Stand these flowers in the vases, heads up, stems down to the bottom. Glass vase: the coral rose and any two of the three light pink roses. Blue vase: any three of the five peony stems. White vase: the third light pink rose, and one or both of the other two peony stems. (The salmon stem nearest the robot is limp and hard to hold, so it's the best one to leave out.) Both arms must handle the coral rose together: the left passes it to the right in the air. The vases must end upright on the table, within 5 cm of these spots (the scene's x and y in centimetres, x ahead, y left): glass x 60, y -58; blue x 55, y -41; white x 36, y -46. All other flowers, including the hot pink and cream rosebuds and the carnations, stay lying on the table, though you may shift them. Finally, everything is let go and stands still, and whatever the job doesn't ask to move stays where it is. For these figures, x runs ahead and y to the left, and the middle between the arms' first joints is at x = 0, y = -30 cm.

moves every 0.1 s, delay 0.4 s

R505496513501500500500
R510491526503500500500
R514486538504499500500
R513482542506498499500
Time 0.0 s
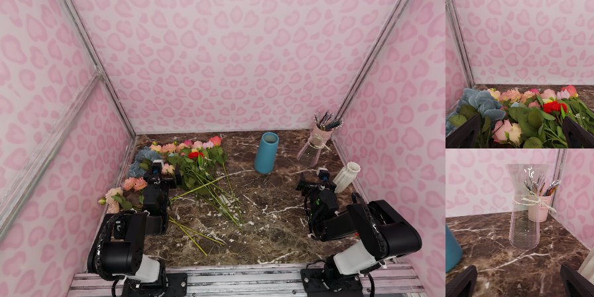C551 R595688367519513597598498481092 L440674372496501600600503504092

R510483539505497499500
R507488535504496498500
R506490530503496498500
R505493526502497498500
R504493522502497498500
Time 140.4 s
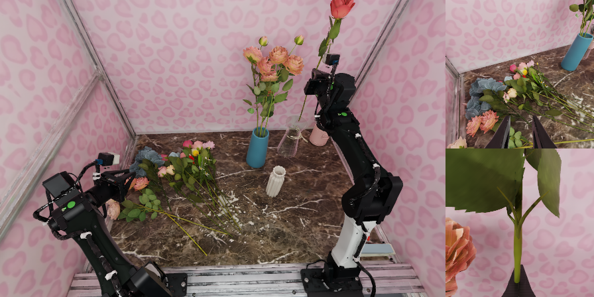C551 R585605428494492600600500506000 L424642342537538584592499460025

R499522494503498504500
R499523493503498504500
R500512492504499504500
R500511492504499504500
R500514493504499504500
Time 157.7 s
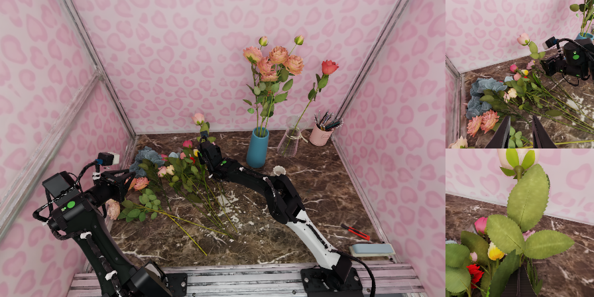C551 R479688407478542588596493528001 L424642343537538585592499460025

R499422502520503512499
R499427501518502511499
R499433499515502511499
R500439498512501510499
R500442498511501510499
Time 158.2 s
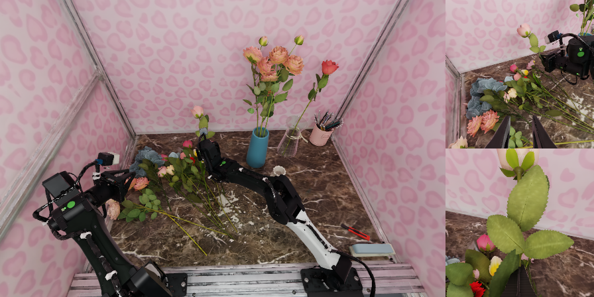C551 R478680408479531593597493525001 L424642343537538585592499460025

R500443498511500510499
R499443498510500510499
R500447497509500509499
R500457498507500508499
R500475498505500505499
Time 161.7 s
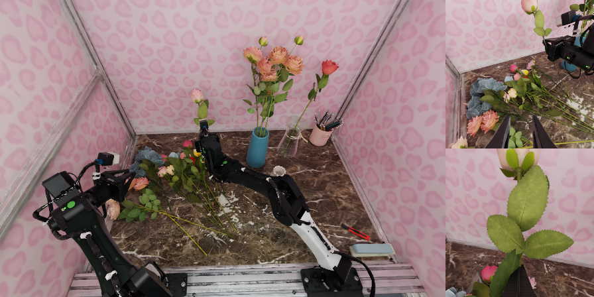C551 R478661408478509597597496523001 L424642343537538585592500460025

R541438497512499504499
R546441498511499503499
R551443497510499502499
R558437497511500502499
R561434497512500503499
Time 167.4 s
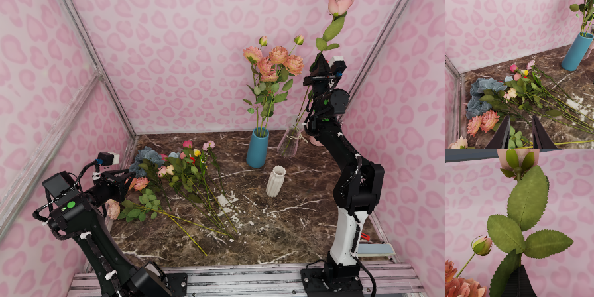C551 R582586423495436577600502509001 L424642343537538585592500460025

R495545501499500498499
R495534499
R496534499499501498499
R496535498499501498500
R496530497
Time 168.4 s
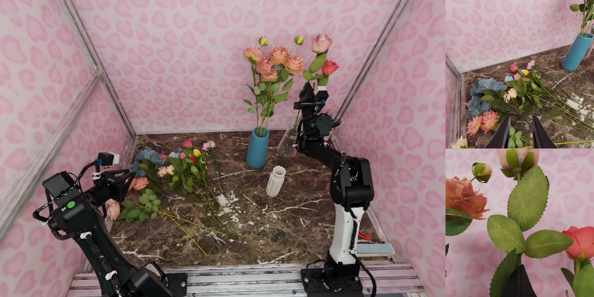C551 R582617427494441581600502509001 L424642343537538585592500460025

R497522496500501497499
R497519496
R497517497
R497513497
R497513497500500498499
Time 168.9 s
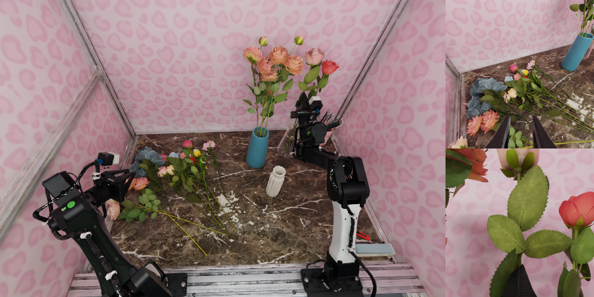C551 R582629428494445583600502508001 L424642343537538585592500460025

R497514497
R497514497
R497516498499501498499
R497515498
R498512497
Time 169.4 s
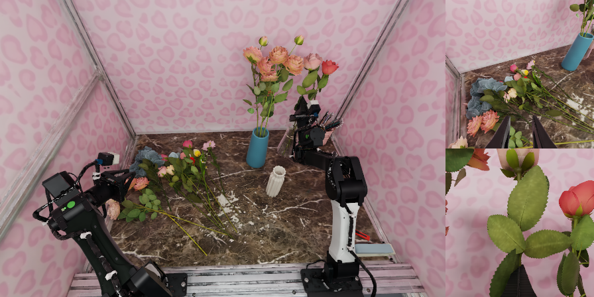C551 R581634428494445583600501508001 L424642343537538585592500460025

R498508497
R498507497500501498530
R498506497500501498530
R498507497500501498519
R498506498
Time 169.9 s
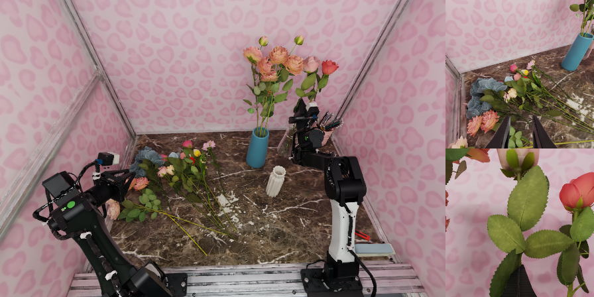C551 R581636428493446584600501509001 L424642343537538585592500460025

R498504499
R498502500
R498502500
R498502500
R498502500
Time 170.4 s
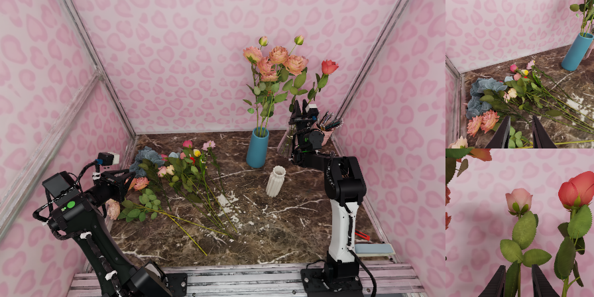C551 R581638428493446584600500508030 L424642343537538585592500460025

R498501501
hold
hold
hold
hold
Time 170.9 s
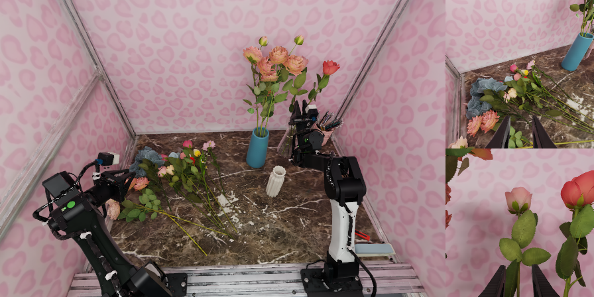C551 R581638427493446584600499507030 L424642343537538585592500460025

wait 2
R501497486
R501495473
R501491459
R501471448505500501500
R501461448508500501500
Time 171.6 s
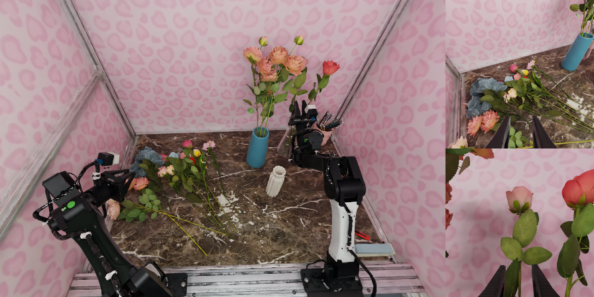C551 R581639427493446584600499508030 L424642343537538585592500460025

R494464450504498500500
R487472452499497498500
R481480453495497497500
R474487460492496496500
R471496466490496495500
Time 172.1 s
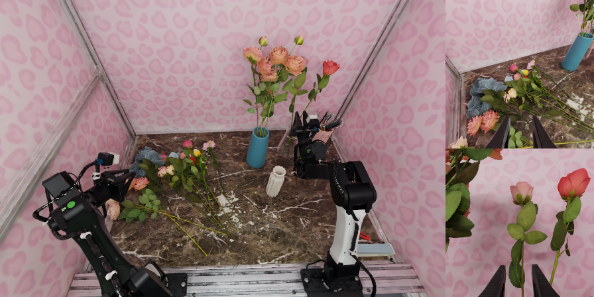C551 R580643415492452588600499509030 L424642343537538585592500460025

R469505471487495494500
R480507480489498495500
R480508482489498495500
R478510482488498495500
R472513477487497494500
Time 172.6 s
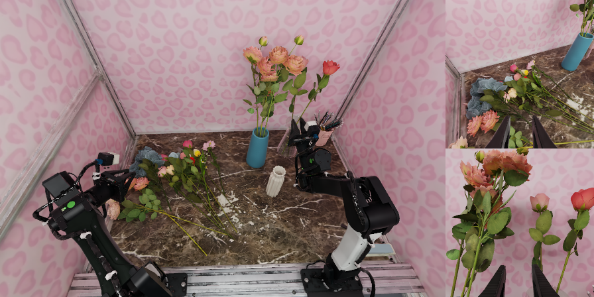C551 R570639398483460590598496517030 L424642343537538585592500460025

R479506481490498495500
R481507482490499495500
R479511483489499495500
R472515480488497494500
R480511484491498495500
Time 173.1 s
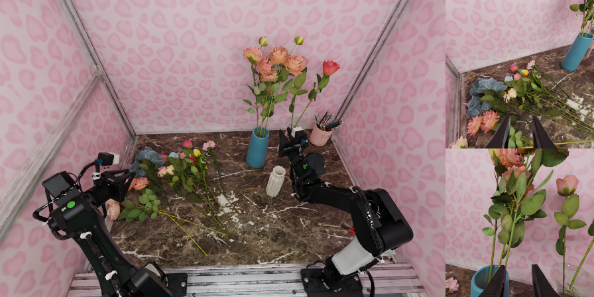C551 R559644391474475593597492525030 L424642343537538585592500460025

R482511485490499495500
R480512484490499495500
R472513480489497495500
R480506484492498496500
R482505487492499496495
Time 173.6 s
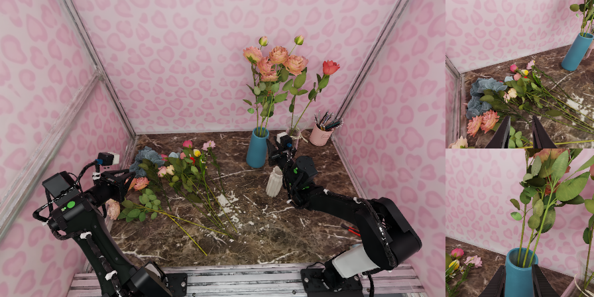C551 R545650383465492593593489534030 L424642343537538585592500460025

R480502488492499497495
R472500486492497497500
R479495490494498499500
R479500491493499499500
R477505491491499498500
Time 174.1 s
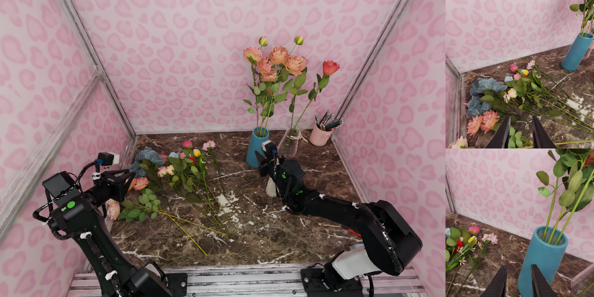C551 R534660377459510591590487542027 L424642343537538585592500460025

R469509489490498498500
R477507493491499499500
R479509494491500498500
R477510494490500498500
R469511491489498498500
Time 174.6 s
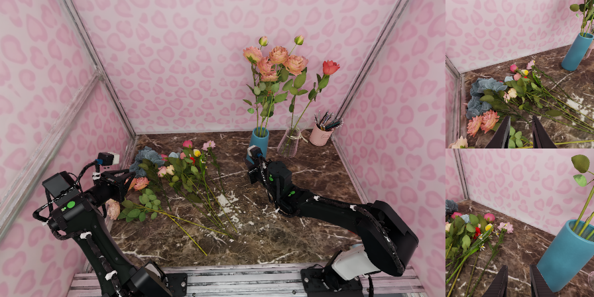C551 R521664370453523586585485550025 L424642343537538585592500460025

R476507493492499499500
R477509493491499498500
R475510494491499498500
R468511492489498497500
R476508494492499498500
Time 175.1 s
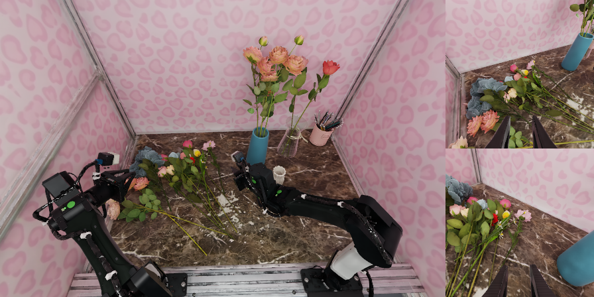C551 R509671365450537578581487557025 L424642343537538585592500460025

R477510494491499498500
R476512494490499498500
R468514493489498497500
R474510493491498498500
R475513492491498497500
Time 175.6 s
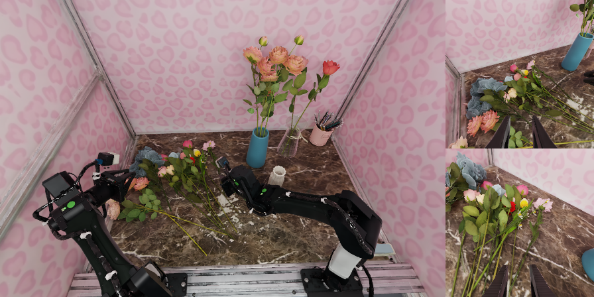C551 R498678362449549571577488563025 L424642343537538585592500460025

R474514493490498497500
R467516493489498497500
R475512493491498498500
R476515492490498497500
R475517493489498496500
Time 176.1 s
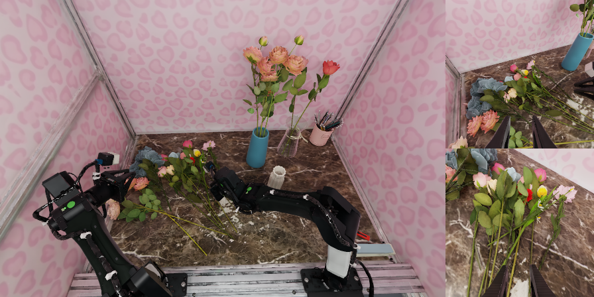C551 R487686358450560563573490568025 L424642343537538585592500460025

R468519495489498495500
R477516494491499496500
R481518493491499495500
R484516494491499496500
R481512498492500497500
